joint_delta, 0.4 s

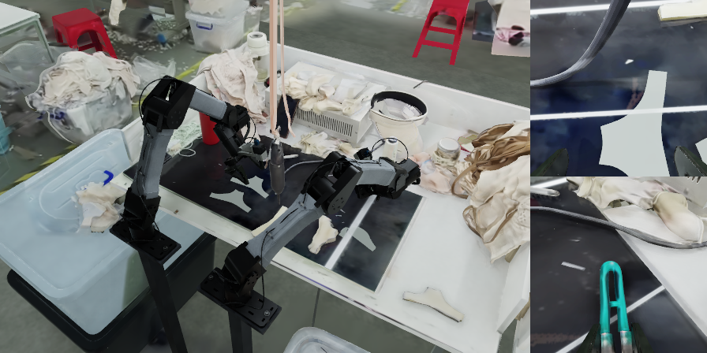R joints -20 156 128 -50 -57 -74, 557 -221 13, 40 75 -53, 88 -47 -1, 25. L joints 0 121 78 -47 40 89, 380 62 30, 1 -64 -76, -100 -1 -1, 84. Camera -423 -553 944, 60 43 -68, 58 -82 0

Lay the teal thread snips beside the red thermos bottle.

R476290233603482488496 L498359510381504614495
